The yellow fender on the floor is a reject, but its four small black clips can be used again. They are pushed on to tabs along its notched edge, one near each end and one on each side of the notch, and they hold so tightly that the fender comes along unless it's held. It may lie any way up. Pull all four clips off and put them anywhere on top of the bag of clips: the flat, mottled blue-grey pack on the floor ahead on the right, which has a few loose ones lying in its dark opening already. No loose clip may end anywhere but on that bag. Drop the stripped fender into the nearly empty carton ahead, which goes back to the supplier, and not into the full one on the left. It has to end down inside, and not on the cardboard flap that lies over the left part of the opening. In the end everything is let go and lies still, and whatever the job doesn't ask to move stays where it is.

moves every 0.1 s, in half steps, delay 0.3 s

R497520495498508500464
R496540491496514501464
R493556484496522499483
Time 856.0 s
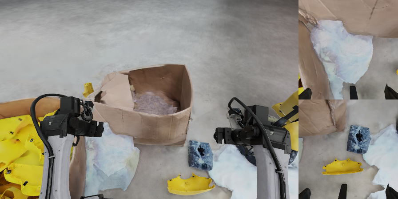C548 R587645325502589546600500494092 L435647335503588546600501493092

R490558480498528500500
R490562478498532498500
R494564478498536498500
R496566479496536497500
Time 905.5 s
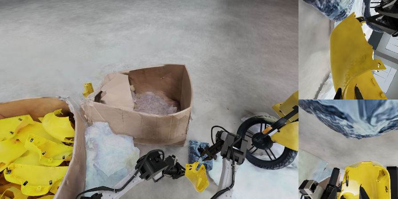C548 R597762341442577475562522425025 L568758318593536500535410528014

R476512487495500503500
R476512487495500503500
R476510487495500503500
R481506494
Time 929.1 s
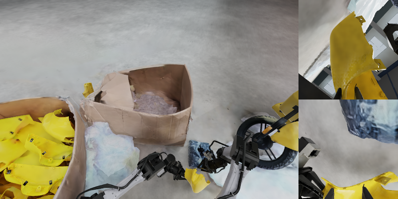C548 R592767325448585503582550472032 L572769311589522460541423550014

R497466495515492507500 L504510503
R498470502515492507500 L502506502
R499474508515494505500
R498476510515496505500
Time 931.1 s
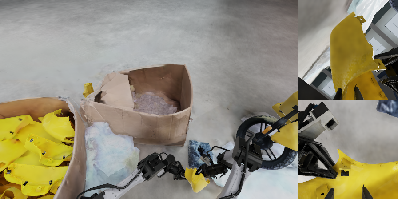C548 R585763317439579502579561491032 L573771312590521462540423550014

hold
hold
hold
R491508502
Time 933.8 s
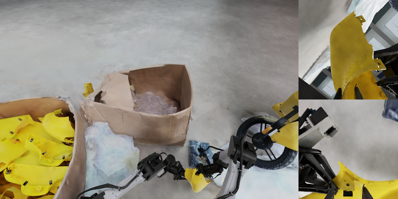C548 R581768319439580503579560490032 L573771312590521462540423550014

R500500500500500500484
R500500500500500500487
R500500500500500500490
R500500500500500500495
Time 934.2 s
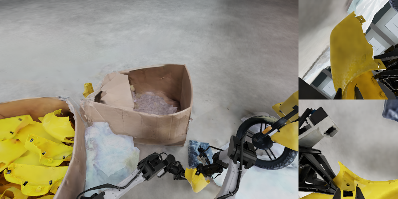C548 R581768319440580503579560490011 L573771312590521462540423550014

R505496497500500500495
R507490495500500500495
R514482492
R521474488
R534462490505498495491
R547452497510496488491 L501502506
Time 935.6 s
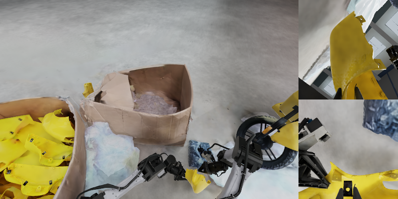C548 R591764323450586508586551497010 L574770311590521461539422549014

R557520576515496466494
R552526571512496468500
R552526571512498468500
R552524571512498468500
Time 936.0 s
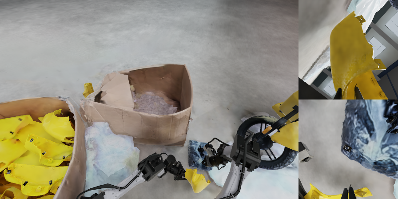C548 R600766338465592519594534507000 L574770311590521462540423550014

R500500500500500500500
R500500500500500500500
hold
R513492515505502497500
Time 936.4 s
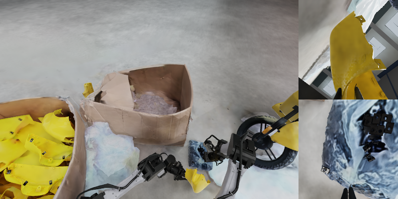C548 R604770346475594524597523510000 L574770311590521462540423550014

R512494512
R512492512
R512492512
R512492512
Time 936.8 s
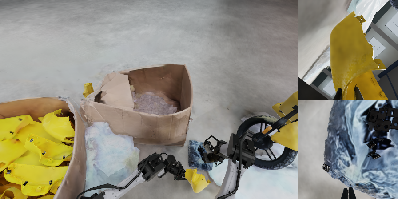C548 R603771344474594523596525510000 L574770311590521462540423550014

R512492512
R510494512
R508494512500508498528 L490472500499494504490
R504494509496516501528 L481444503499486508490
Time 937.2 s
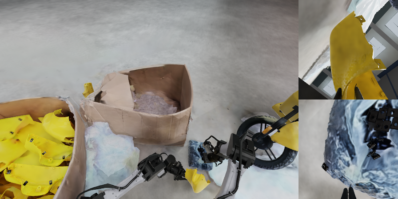C548 R603771344474594523596525510000 L574770311590521462540423550014

R503494505494516501517 L486434508501486506490
R501496504491520502500 L507390526510482500490
R498496502489522502500 L512366535515478497490
R496496499489524502500 L504358531514476499490
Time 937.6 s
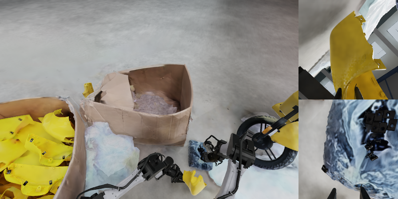C548 R604771345474594524597525506027 L567773307589527462545429555014

R496496497489518502500 L507390528513482496490
R496496497489518502500 L500398522512482500490
R496496499489520502500 L489402516511480504490
R496496501489524502500 L483388515513478507490
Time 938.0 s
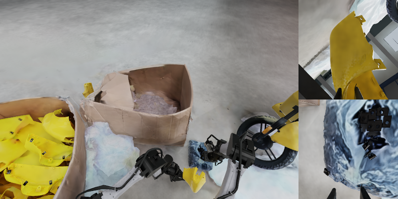C548 R604771346474594523596528495028 L565760310590532471543430557014

R496496501490518500500 L496400520514482501490
R496494499490518500500 L496398520516482499490
R496494499490520500500 L485402513515482505490
R496494501488524500500 L476394508515480509490
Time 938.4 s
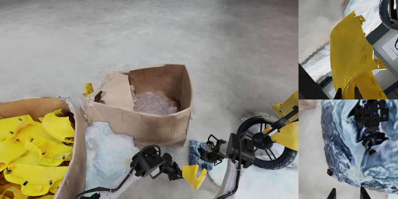C548 R603771345474594522594530482028 L561747311591538481541431560014

R498494500490518500500 L492400513516484499490
R498494502490520500500 L493398513521484498490
R499492504490520500500 L485404505518482503490
R498492502490524500500 L478396500517480507490
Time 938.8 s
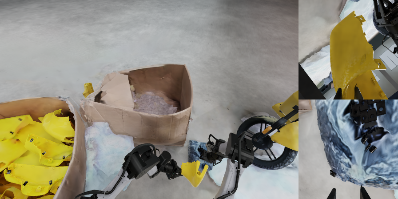C548 R602771345474595520591531471028 L557736313589544490540432562014

R500494502492518499500 L491404502518484501490
R500494502492520499500 L489402504520484500490
R498492502490522498500 L477410502519480506490
R496492501488524500500 L468402498519478508490
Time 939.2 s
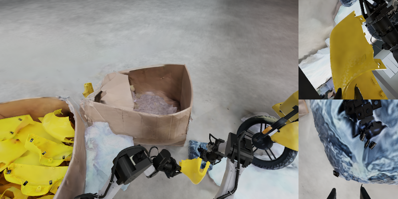C548 R601771345474595518587531462028 L554727313587549499539432563014

R496492499490518498500 L483408503520484500490
R498492502492520499500 L481406505522482500490
R498492502490522498500 L469416500521480506490
R498492502490526498500 L464404499523476508490
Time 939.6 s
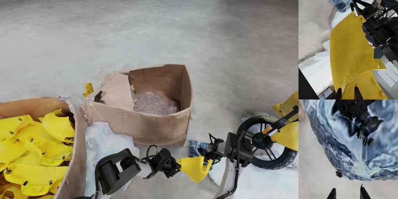C548 R600771345474595517581530450028 L550713313584553510537430562014

R498492502490520498500 L477412506522482500490
R498492500490520498500 L476412508525480499490
R498492500490522498500 L466416506524478504490
R498492502488526498500 L461402503526476505490
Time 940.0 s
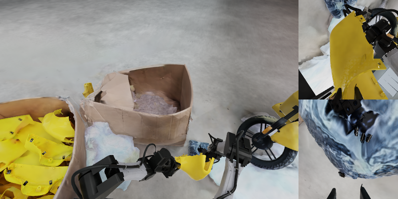C548 R599771345475596516574529440028 L545702313580557520536429560014

R498492500490520498500 L476408510525480499490
R498492502491520496500 L479402514527480497490
R498492502491522496500 L475398512527478499490
R498492502488526498500 L471376511531476498490
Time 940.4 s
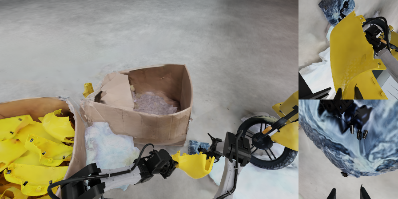C548 R599771345475596514566528430028 L539694312573560531536427558014

R498492500490520498500 L485380515530480489490
R500492500491522496500 L483378517530478489490
R500492502489524496500 L473386513529478495490
R496492499486528497500 L468376510531476496490
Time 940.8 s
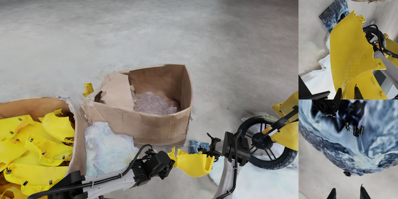C548 R598771344475596513557525422028 L534685312567561542535424555014

R500492502491522496500 L477384514529480489490
R501492504491522496500 L473382511530478489490
R500494502489524496500 L466386508530478493490
R498494502489528496500 L460376505530476493490
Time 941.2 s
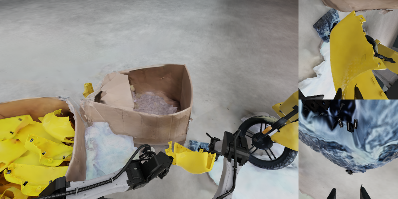C548 R596771344475596511547522415028 L530674312562558553533420550014

R500494502491522496500 L468386510527480489490
R500494500489524496500 L464386518527478489490
R498496500487526495500 L457388524524476490490
R498496502487528495500 L455384524524474490490
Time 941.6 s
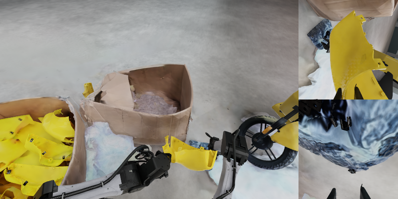C548 R596771344476596510536519409028 L525663312556554562532416545014

R498496500489526496500 L459386543527474489490
R500498498489524496500 L462396562527472487490
R500498498489522496500 L463412576524472490490
R498498498489520494500 L466422585522472492490
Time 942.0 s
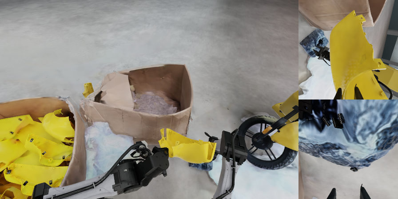C548 R595771345476597508524514404028 L521652316550549571527413541014

R498500498491520494500 L472436586519474495490
R499500496489518496500 L476446585517476495490
R499502494489518496500 L476454585513478494490
R499502496491518496500 L478458585511480494490
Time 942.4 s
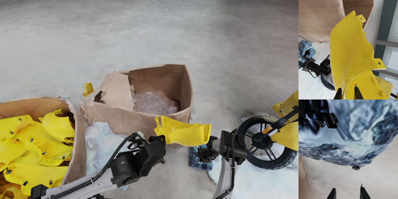C548 R594771345476597507513511401028 L517645329542543580519410538014

R497504493491516494500 L480462584509482494490
R498504491489516496500 L487464581508484491490
R496504489489516496500 L489466579508486491490
R498506491489516496500 L489466581508486489490
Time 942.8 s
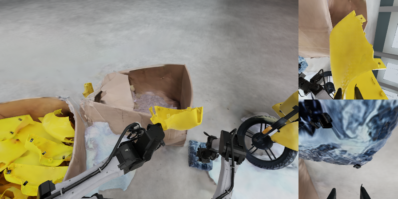C548 R593771345476597506503508400028 L513643344531541586514409538014

R498506491489514494500 L489464581508486489490
R498508491489514494500 L489464581510486490490
R498510489489514494500 L491464580510486490490
R498510489489516496500 L489466579510486490490
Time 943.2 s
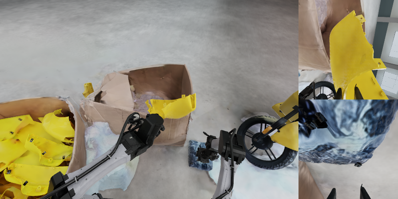C548 R593771345476597506495505400028 L511644358523541588509409540014

R496512489489516496500 L489466581510486490490
R496512487487516495500 L488464583510486488490
R495516485487514493500 L488464583510486488490
R495516485487514493500 L489464581512486488490
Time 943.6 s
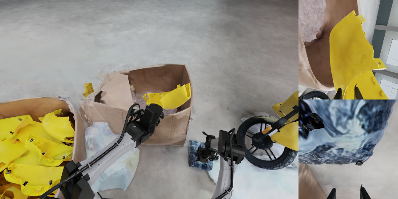C548 R592771346477597506487503401028 L509645372517540590504408540014

R493518484487514493500 L489462581512486488490
R495518485487516493500 L489460581514486488490
R497516485489512494500 L492460553512490490490
R498516487489510492500 L491458547514490490490
